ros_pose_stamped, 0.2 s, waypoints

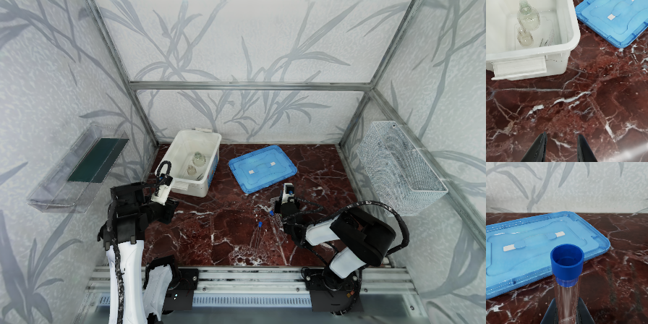R 325 -151 106, 97 -1 -23, -1 -100 1, 14. L 196 283 252, 67 -24 -70, -34 -94 -1, 26. Camera -144 33 884, 64 0 -77, 0 -100 0
right_pose: {position: {x: 0.3254, y: -0.1506, z: 0.1059}, orientation: {x: 0.786, y: -0.001, z: 0.619, w: 0.005}}
right_gripper: {position: 0.0143}
left_pose: {position: {x: 0.1960, y: 0.2834, z: 0.2516}, orientation: {x: 0.909, y: -0.163, z: 0.379, w: 0.062}}
left_gripper: {position: 0.0263}

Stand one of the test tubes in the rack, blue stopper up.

right_pose: {position: {x: 0.3253, y: -0.1502, z: 0.1059}, orientation: {x: 0.786, y: 0.001, z: 0.619, w: 0.004}}
right_gripper: {position: 0.0110}
left_pose: {position: {x: 0.1959, y: 0.2834, z: 0.2516}, orientation: {x: 0.909, y: -0.163, z: 0.379, w: 0.062}}
left_gripper: {position: 0.0264}
